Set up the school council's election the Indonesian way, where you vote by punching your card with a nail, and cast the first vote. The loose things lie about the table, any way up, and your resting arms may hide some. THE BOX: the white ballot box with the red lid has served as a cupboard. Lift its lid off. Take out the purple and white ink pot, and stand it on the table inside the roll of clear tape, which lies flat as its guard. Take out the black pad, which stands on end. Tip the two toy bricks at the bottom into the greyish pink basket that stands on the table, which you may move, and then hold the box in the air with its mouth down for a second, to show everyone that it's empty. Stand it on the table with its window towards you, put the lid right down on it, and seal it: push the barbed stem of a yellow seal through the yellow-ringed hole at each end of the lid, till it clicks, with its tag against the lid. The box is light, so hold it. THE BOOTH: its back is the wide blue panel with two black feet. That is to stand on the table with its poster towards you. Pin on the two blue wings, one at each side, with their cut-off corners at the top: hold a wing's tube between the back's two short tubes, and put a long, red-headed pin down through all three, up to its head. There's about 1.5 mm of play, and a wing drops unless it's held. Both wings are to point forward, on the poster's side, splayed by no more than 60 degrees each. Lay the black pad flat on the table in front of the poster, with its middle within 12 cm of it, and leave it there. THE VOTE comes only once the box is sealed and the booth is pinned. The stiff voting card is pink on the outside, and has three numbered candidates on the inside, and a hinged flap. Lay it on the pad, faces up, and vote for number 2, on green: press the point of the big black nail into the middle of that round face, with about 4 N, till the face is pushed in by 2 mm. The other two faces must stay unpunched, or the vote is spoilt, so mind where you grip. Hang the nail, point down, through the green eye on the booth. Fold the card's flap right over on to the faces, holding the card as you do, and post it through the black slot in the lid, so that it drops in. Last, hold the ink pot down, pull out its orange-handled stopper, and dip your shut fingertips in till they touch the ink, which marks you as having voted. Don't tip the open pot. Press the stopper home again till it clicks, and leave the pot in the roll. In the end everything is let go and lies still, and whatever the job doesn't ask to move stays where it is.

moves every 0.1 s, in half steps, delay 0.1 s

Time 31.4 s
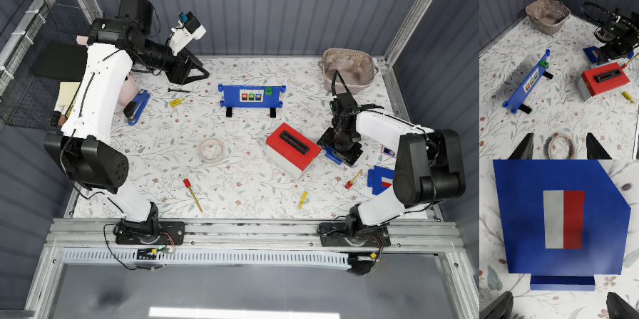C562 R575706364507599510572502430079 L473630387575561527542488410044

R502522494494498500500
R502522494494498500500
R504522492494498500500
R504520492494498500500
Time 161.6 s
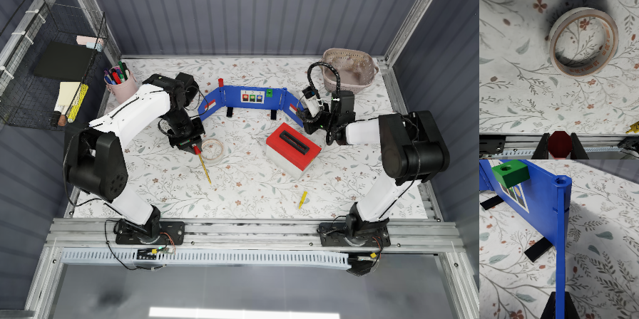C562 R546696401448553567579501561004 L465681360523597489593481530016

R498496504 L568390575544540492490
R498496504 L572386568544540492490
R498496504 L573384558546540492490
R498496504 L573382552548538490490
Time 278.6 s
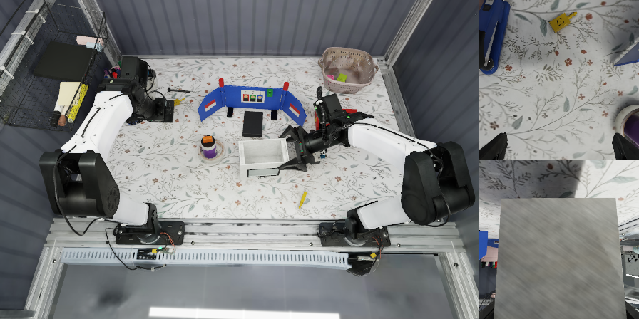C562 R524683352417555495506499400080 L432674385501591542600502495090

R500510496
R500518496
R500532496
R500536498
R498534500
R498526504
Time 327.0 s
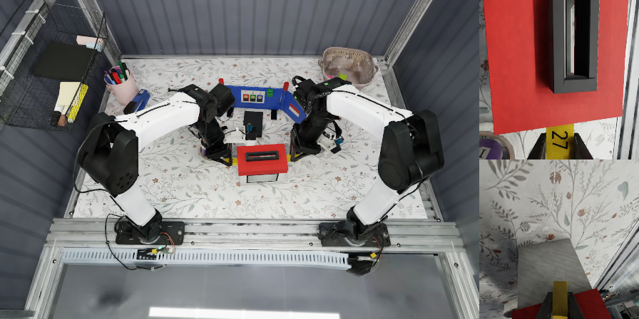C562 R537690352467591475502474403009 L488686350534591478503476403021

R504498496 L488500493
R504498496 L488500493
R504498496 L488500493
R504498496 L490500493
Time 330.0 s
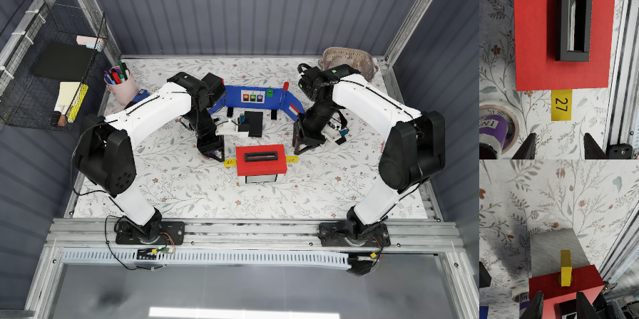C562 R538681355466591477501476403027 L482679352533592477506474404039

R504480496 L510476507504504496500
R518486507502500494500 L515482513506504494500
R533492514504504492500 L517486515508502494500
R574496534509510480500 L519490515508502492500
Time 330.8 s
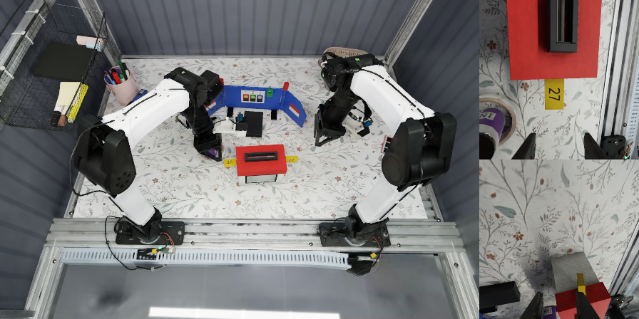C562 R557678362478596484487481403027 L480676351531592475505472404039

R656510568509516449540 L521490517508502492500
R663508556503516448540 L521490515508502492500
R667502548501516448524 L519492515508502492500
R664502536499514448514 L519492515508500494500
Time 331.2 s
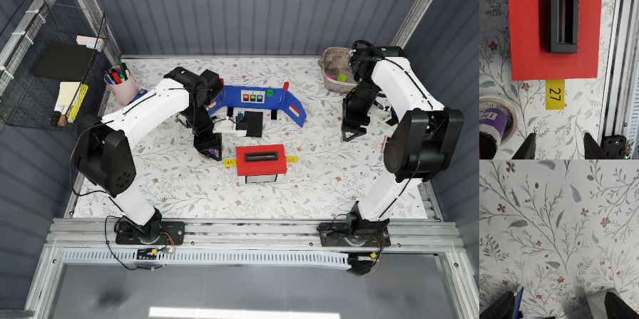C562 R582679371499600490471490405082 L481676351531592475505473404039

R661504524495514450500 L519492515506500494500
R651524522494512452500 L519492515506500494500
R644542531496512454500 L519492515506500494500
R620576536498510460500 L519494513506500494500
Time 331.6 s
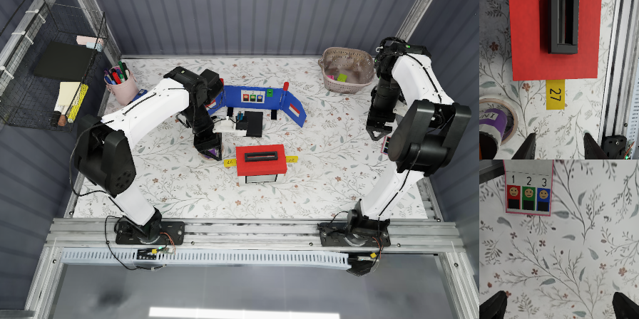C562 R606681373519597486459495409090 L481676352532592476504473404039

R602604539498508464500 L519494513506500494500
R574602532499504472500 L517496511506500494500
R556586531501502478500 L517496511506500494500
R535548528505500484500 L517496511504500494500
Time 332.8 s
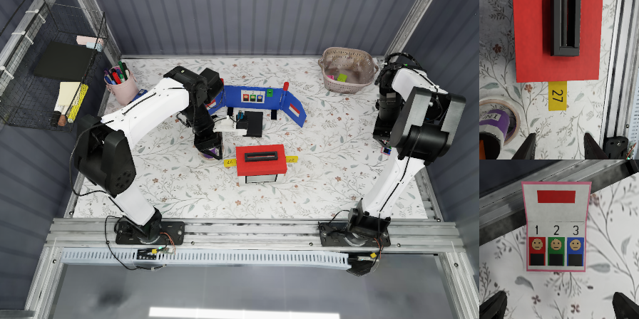C562 R622697377534592483453501412090 L481675352532592477504474403039

R508512508 L510498507
R508512508 L508498504
R508512508 L506498500
R508512508 L506498498
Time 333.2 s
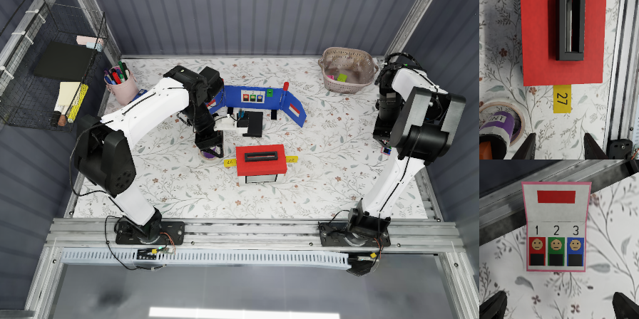C562 R622697377534592483453501412090 L482675353534592479504476403039

R506510508 L506500500
R505504510 L506500500
R504498508 L506500498
R502496508 L506500498
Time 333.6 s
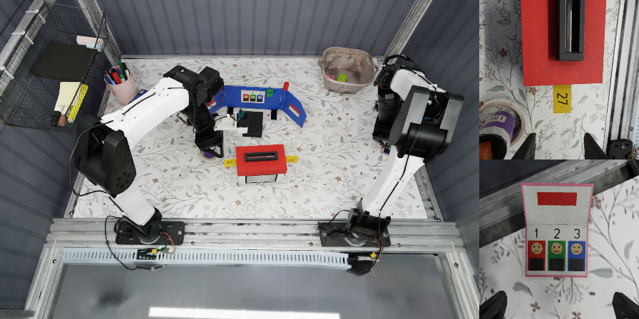C562 R623699377536591481454500411090 L482675354534592479504476403039

R502498506 L504500498
R500498508 L504500498
R502498508 L504500498
R500498506 L504500498
R500498506 L504500498
R500498506 L506500498
R500498506 L506500498
R502498506 L506500498
R506506504 L504500498
R510516501 L504500498
R514530499 L504500498
R518540491 L504500498
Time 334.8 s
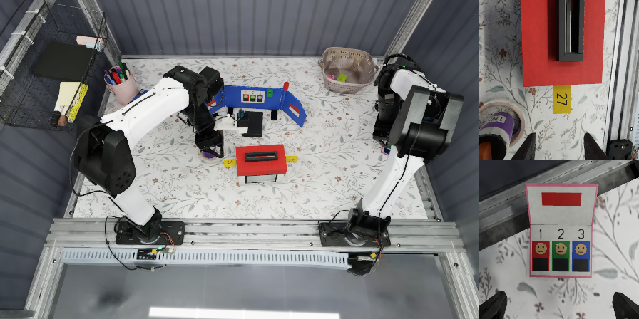C562 R624700378537591482453502412090 L482675353534592479504476403039

R517544489
R516538493
R510526499
R508520500
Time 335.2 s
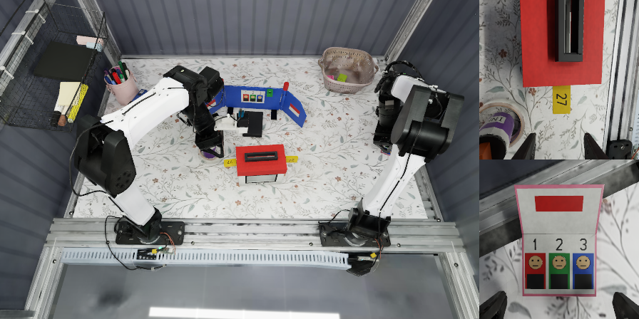C562 R627705376536591482452501412090 L482675353534591478504476403039

R508520498
R508522494
R508522492
R506520492
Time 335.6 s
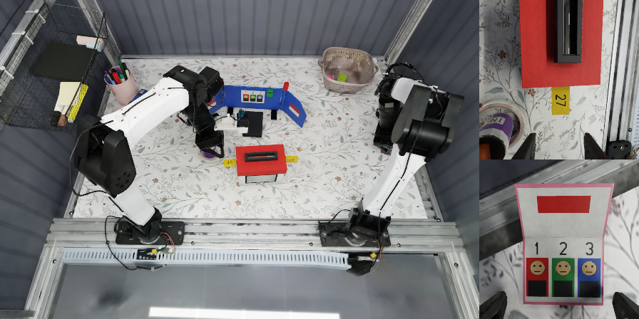C562 R628707376537591483453502412090 L482675353535591478504475403039

R506518494
R504516494
R504512494
R502510494
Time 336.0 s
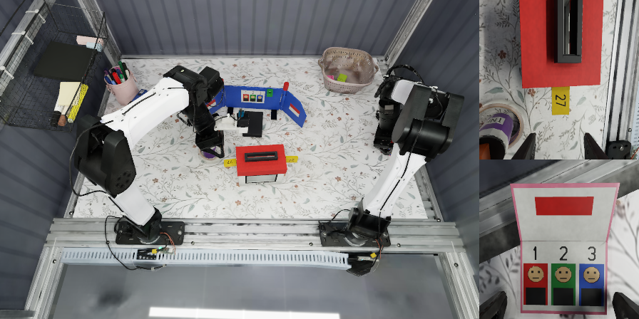C562 R628709376537591483453502412090 L482675353535591478504475403039

R502508494
R500508494
R500508494
R500508492
R500506492
R500506492
R500506492
R500506492
R500506494
R500504494
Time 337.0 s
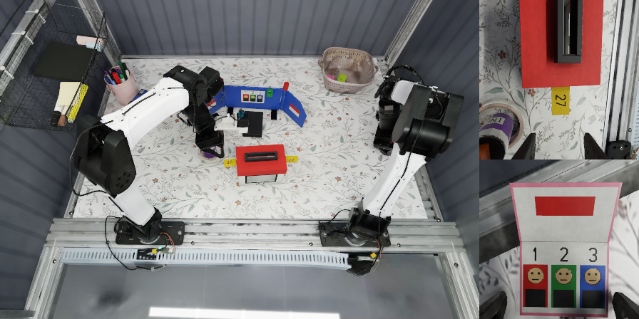C562 R628710376537591483453502412090 L482675353535591478504475403040

R500504496
R500504498
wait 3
R502502498500500500460 L491496512502490504500
R500502498500500500460 L481490527504480506500
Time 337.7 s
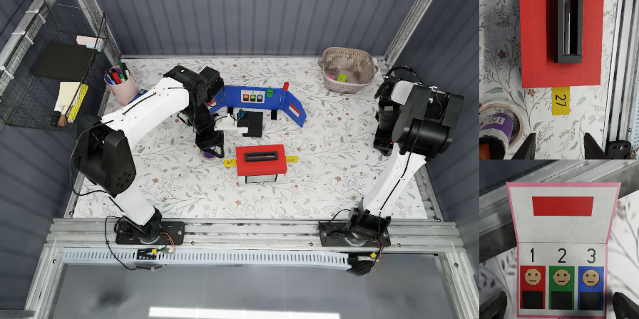C562 R628710376537591482453501412083 L482675353535591478504475403040

R500490498500500500460 L457478556510454509500
R500478498500500500460 L432466586515434515500
R500452496500500500460 L405452601521414519500
R500424496 L391438604525404519500
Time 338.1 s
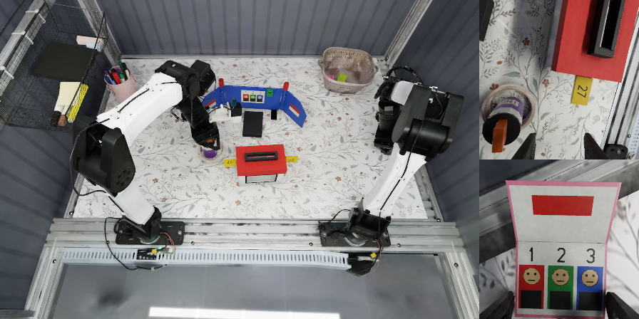C562 R628710375536591482453501412077 L477673361535593487526477406040

R502418500 L379430592527396517500
R502420504 L370426587527394517500
R485424525514496499490 L364424577529392515500
R471426550524492501490 L359424569529392513500
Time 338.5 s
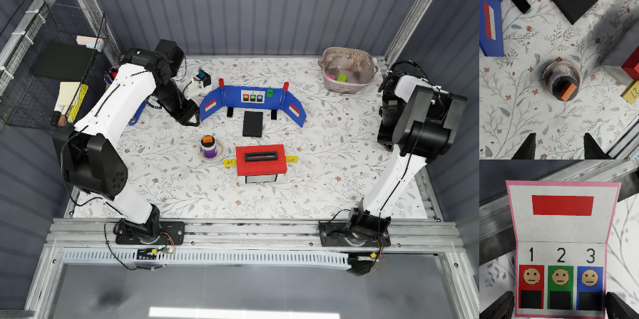C562 R629703375536591481453500412077 L459664375528595513571489430040

R442410587542484504490 L361424553529396511500
R416398618556476507490 L364422543530400508500
R397386631565470511490 L391432530526420507500
R393382634569470514490 L415442520524436507500
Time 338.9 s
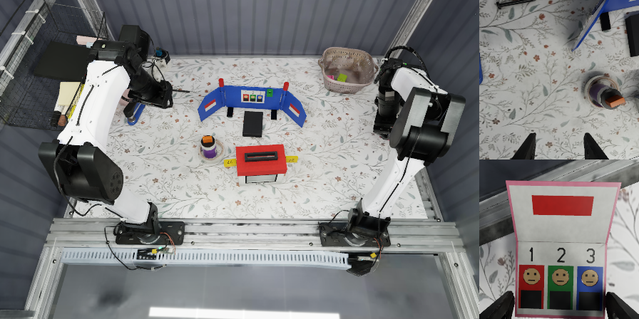C562 R621695386537593497461512409077 L440655383512594532596497473040

R388378622567470517490 L449458513518460507500
R384372616567468519490 L468470508514476507500
R379368602563466519490 L478474507512486505500
R375366593561464521490 L480474507512490507500
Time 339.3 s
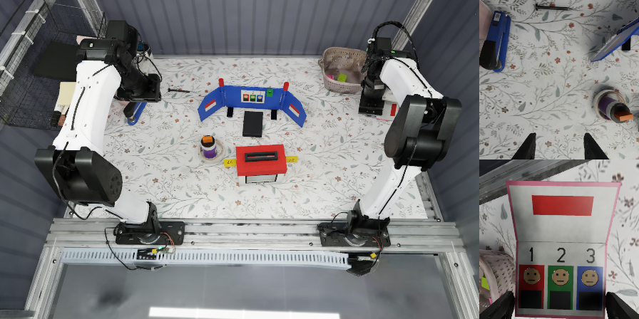C562 R605682401530592526475533409077 L434652384505593537600498491040

R356380575549452514490 L482474507512492507500
R337394564536438508490 L482476505512494507500
R320412547526428501490 L482476505512494507500
R317422533522424495490 L482478505512494507500
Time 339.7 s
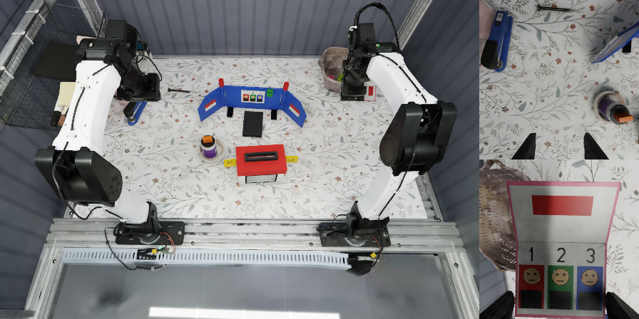C562 R583671410517588545495547412077 L434652384505593537600498492040

R323436515518424491490 L482478505512496507500
R326442505516424491490 L482478505512496507500
R327446493514424491490 L482478505512496507500
R327448485513424489490 L482478505512496507500
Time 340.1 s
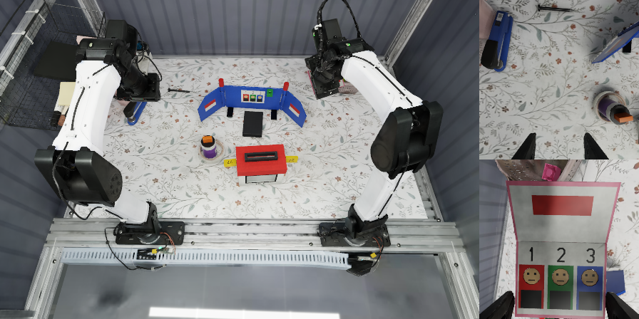C562 R556665411503585553531549419077 L434652384505593537600498493040

R328456471511422489490 L484478505512496507500
R330460461511422489490 L486480505510496505500
R335460448511424489490 L490488503506498504500
R337456440514424491490 L492494502
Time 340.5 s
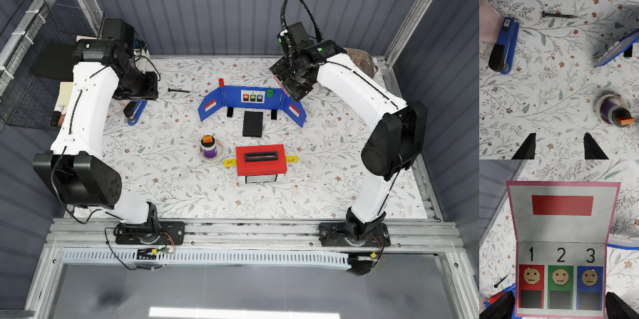C562 R530662405490584553563547438077 L433650384503591541600499494040

R340456430516424491490 L494494504
R344456422516426493490 L496494504
R362472427514432491490 L496494502
R378488434511436487490 L496494502
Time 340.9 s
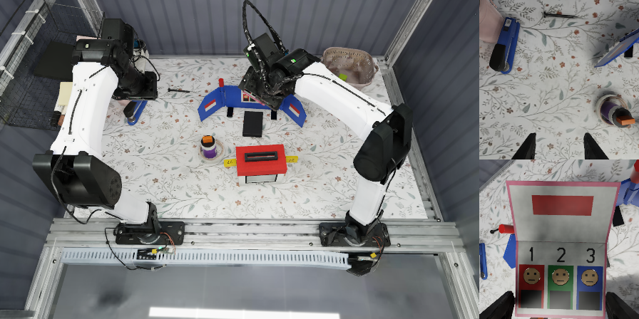C562 R506660392478583550585542468077 L432650384503591541600499494040

R428532472505456482490 L496494504
R470566506501474476490 L494494504
R510598532498488470490 L496494504
R534620542498496464490 L496494502
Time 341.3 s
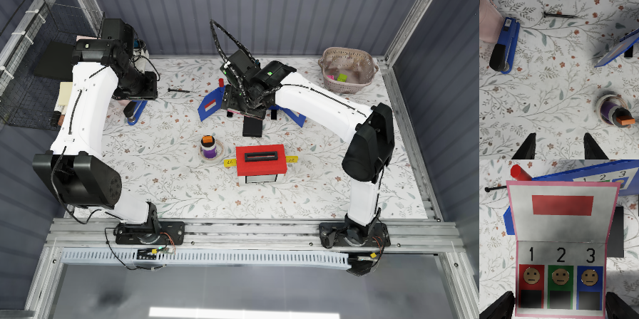C562 R496669386478587544595530488077 L432650384503591541600499494040

R546624542498498464490 L496494502
R548618540498500464490 L496494504
R534582530501498476490 L496494504
R521552525505498484490 L496494502
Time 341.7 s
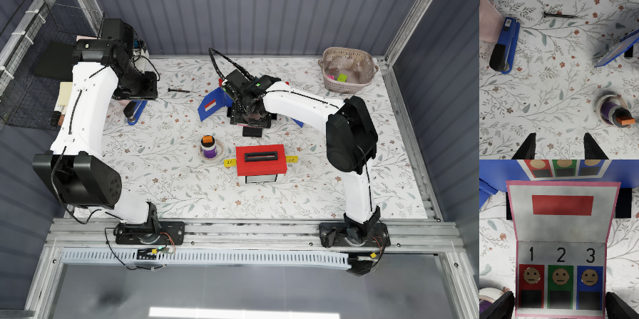C562 R505692390500593538599505487077 L432650384503591541600499494040

R505516520508496494490 L496494502
R495496518508498502490 L496494504
R489490515508498506490 L496494502
R489490513506500506490 L496494504
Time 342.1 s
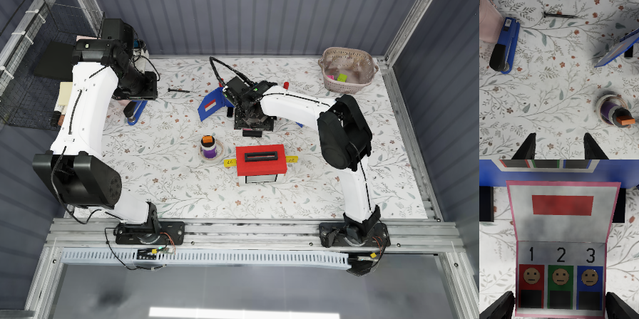C562 R508698391506592538599498488077 L432650384503591541600499494040

R489492511506500506490 L496494504
R489492511504500506490 L496494504
R488492509504500506490 L496494504
R488492509504500506490 L496494504
R488492509504500506490 L496494502
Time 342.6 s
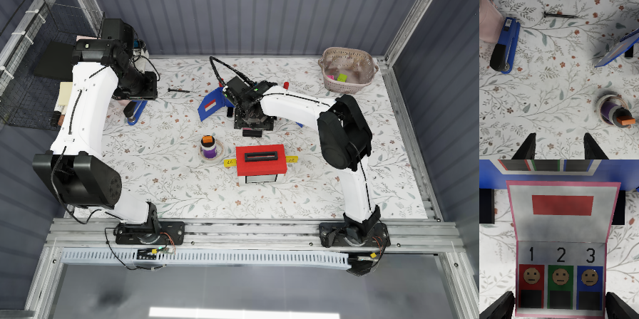C562 R508698392506592538599498488077 L432650384503591541600500494040

R488492509504500506490 L496496502
R488492509504500506490 L498496502
R490492509504500506490
R490492507
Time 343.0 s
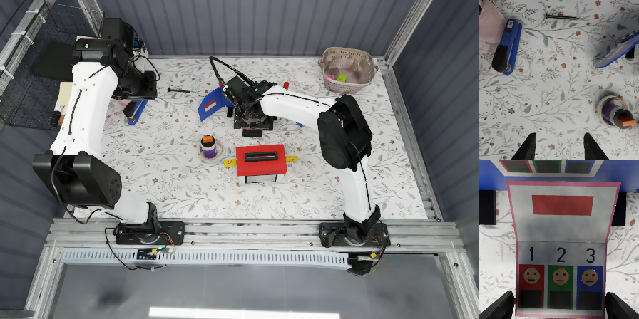C562 R508698392506592539599499488077 L432650385502591541600500494040

R494494504
R496494502
R496494502
R496494500
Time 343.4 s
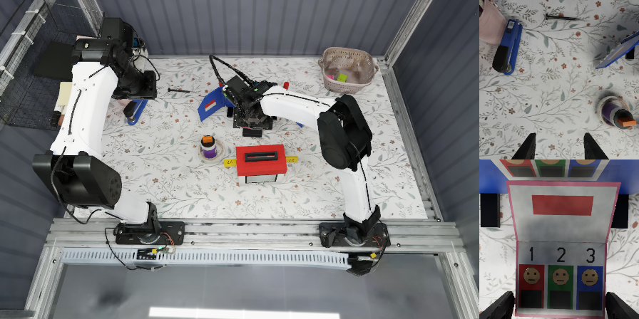C562 R507697393505592540599500488077 L432649385502591542600501494040

R496494500
R496494500
R496494500
R496494500
R496494502
R496494500
R496494500
R496494500
R496502502
R496510502500498502490
R498526502
R500542502500496500490
R502546500
R500542502
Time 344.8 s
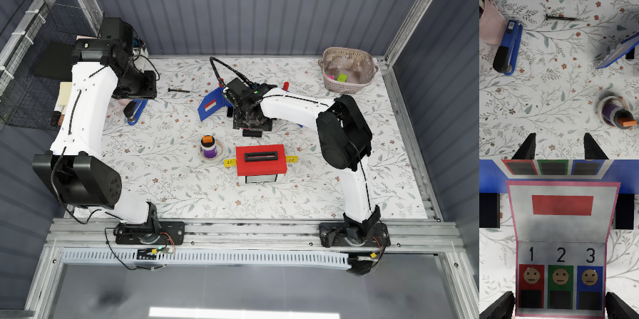C562 R507700393504591541599501489077 L432649385502591542600501494040

R498530502
R498522502
R498514502
R500514500
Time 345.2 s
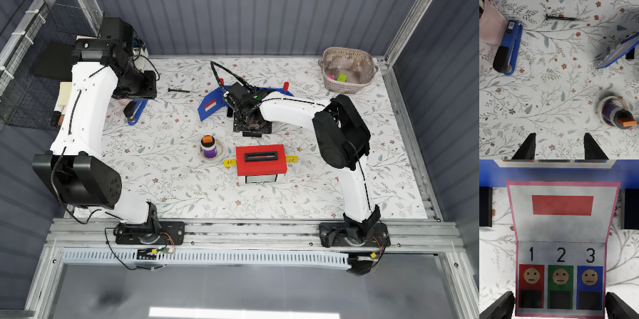C562 R507704393503591541599501489077 L432649385502591542600501494040

R502512498
R502512498
R502512498498498498515
R502512498498498498515
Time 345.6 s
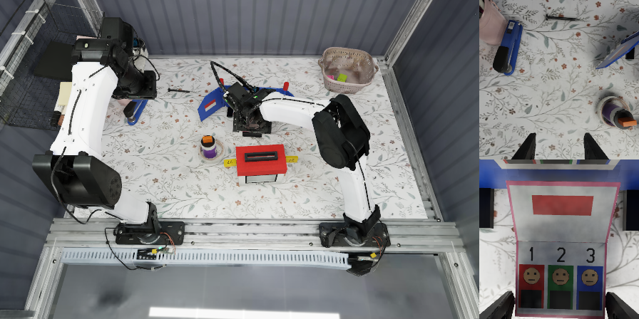C562 R506704394503591542599502489077 L432649385502591542600501494040

R502512496498498498513
R504512496
R504514496
R506514494
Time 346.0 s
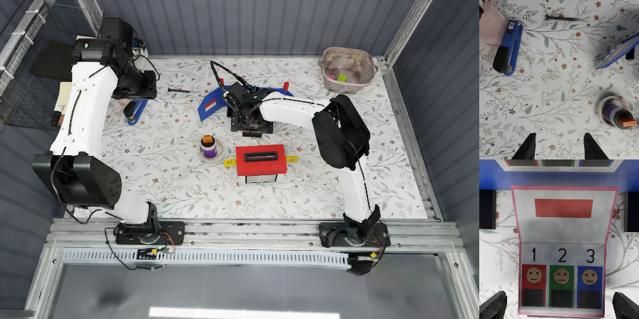C562 R506704394503591542599502489090 L432649385502591542600501494040

R506506492
R505498488
R505476480
R504456470
R504440468
R498422468
R493424476
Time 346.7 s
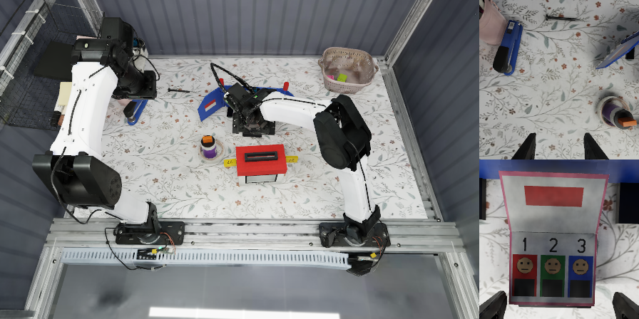C562 R508702391505592539599498490090 L432649385502591542600501494040

R493432482502502506500
R497450486
R499460488
R508450494 L507496516500486496500
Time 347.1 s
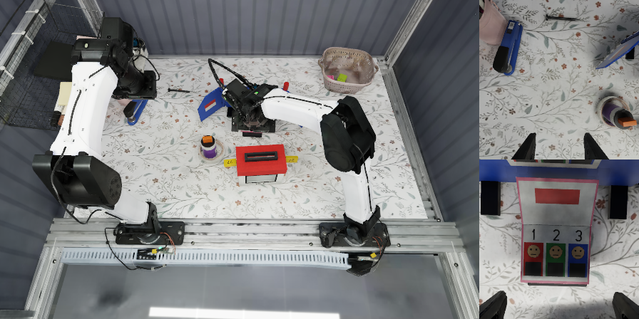C562 R507697389505592539600499490090 L432649385502591542600501494040

R516436499 L514492533498474492500
R542402508502500506500 L536490572495446480500
R563376513 L553506601486422471500
R589356509498498506500 L566540613482404463500
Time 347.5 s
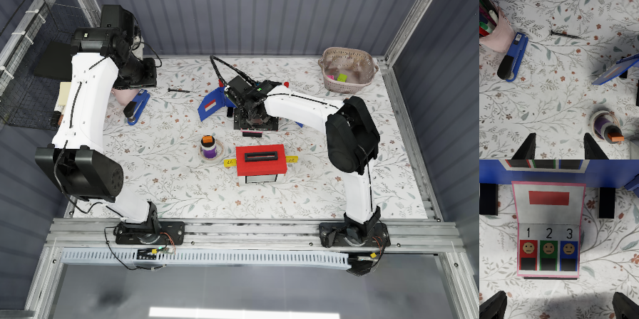C562 R511691389506592539599498489090 L434643393500588547600496508040

R600352499496496504500 L562568607482392461500
R605362477494494502500 L539596594482390463478
R606372459490490501500 L519606593486394467478
R613390448490490501500 L495624590488402471489
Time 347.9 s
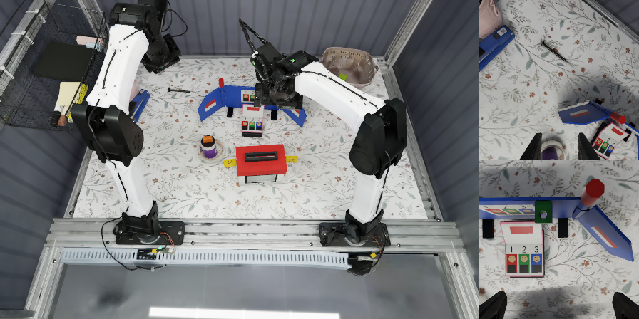C562 R527670393505591541599501486090 L444651413496591542583480552024

R617398446490488503500 L483632593493410474500
R623418448492488502500 L468644588497416476500
R624432454492488502500 L456650586501420480500
R628454461494486502500 L446660577501422480500
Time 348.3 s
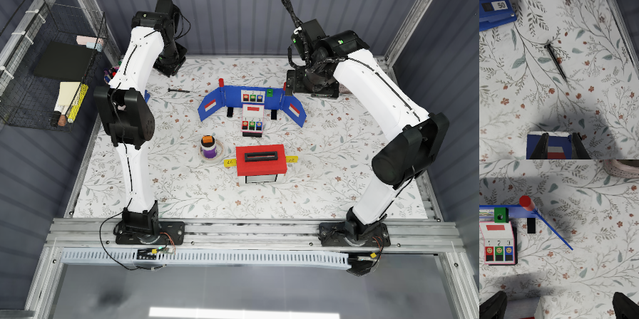C562 R548656389505592540599500486090 L442669427492593536552473581018

R632472467494484502500 L445672569501424482500
R626488461498482502500 L459654550497442486500
R616496458500480502500 L472626535497458490500
R578496462504478504500 L485594521498474494500
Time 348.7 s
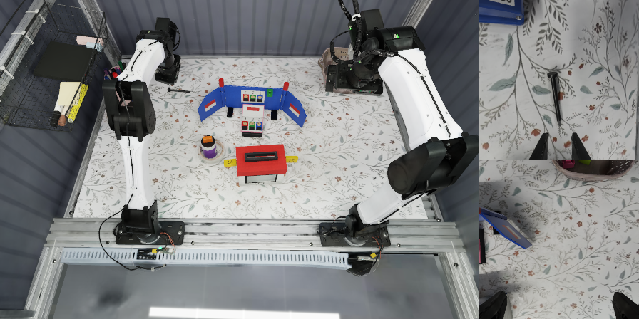C562 R574652385507592538599499484090 L434689437488593535521468592018

R549490475508478504500 L491578512496484498500
R511490489508480506500 L492576506492490500500
R490492497506482506500 L490584501488492503500
R482492499504488506500 L490576495486494503500
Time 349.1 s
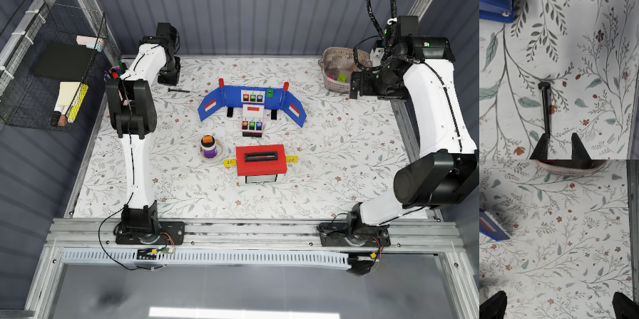C562 R585652381507592539599498488090 L434694441488592538514464592018

R484492499504490506500 L491564490488494503500
R486492499504494506500 L493552488488494503500
R486492499504494508500 L493548486488496503500
R484492497504494508500 L495548484488496503500
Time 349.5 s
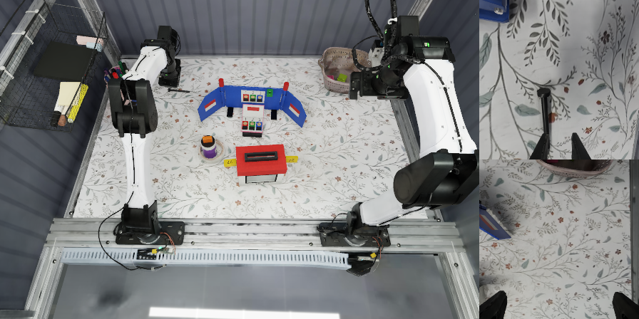C562 R585652381506592539600498491090 L433697442488592538513464592018

R486492497504494508500 L495548484488496503500
R486492499504494506500 L495550482486496503500
R486492499504496506500 L493550480486496503500
R486492499504496506500 L495550480486496503500
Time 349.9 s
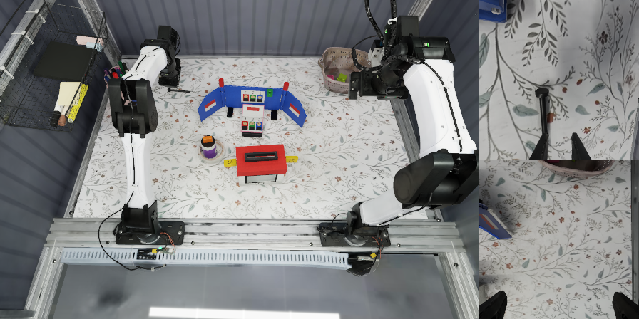C562 R585652381505592539600498491090 L433697443488592538513463592018

R486492497504496506500 L495550480486496503500
R488492499504496506500 L495550480486496503500
R488492499504496506500 L495550480486496503500
R488492499504496506500 L495550480486496503500
R488492499504496506500 L495548480486496503500
R488492497504496506500 L497540484488498501500
R490492497504496506500 L497522488492498500500
R492494496504498504500 L498508492
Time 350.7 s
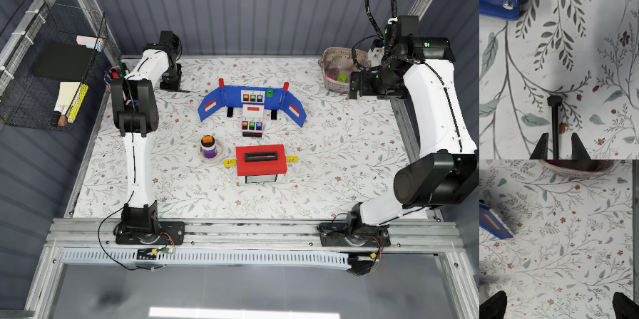C562 R584651381504592540600499492090 L433702441487593534512468594018

R492496498 L500504492
R494498498 L498504492
R496498498 L498504492
R496498498 L500504492
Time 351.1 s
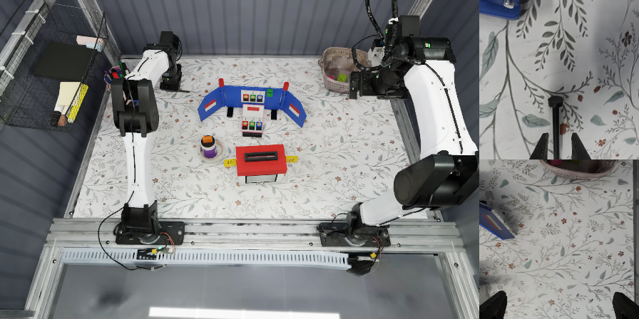C562 R584651381504591540600499492090 L433703441487593534512468594018

R494498496 L500504492
R494498496 L498504492
R496498496 L498504492
R496496496 L500504492
R496496496 L498504492
R494496498 L498504492
R494496498 L500504492
R496496496 L498504492
R496496496 L498506494
R496496498 L498508494
R494496496 L498514494
R494496498 L496520496496496500500
R496496496 L496526498
R496496498 L496530500
R496496498 L496522500
R494496496 L494520500
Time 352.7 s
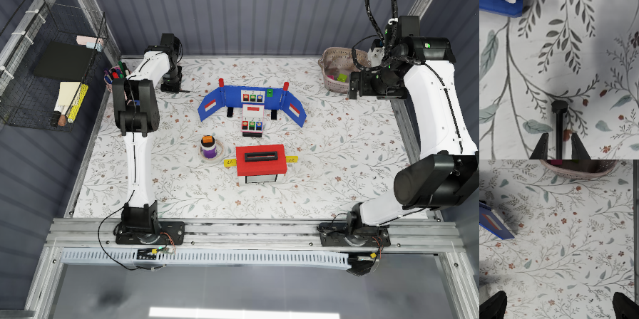C562 R584651381504592540600499492090 L433705441487594532510469594018

R494496496 L494518502
R496496498 L494520502
R496496498 L496524502
R496496496 L496520502
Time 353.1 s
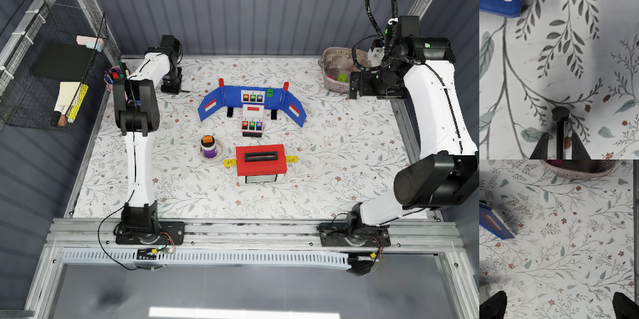C562 R584651381504592540600499492090 L432707442486594533510469594018

R494496496 L498516500
R494496498 L498510500
R496496498 L498512498
R496496496 L498510498
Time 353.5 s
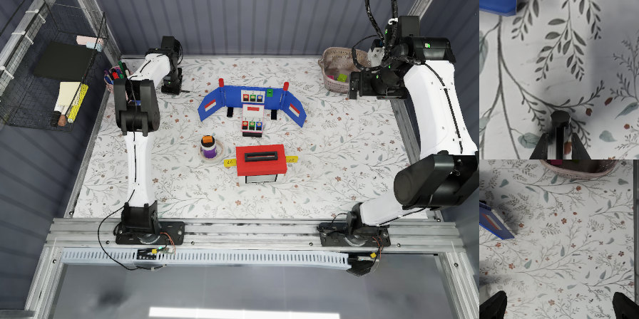C562 R584651381504592540600499492090 L432708442486593533510468594018

R496496498 L498512498
R494496498 L498512496
R494496498 L498510496
R496496496 L498512496
R496496498 L498512496
R496496498 L498512496
R494496496 L498512496
R494496498 L498512496
R496496498 L498512496
R496496496 L498512496
R496496496 L498512496
R494496498 L498510496
R494496498 L498510496
R496496498 L498510496
R496496498 L498510496
R496496496 L498510496
R494496498 L498510496
R494496498 L498510496
R496496496 L498510496
R496496498 L498510496
R496496496 L498510496
R494496496 L498510496
R494496498 L498510496498500500482
R496496498 L498510496498500500482
R496496498 L498508498498500500494
R496496496 L500506496498500500494
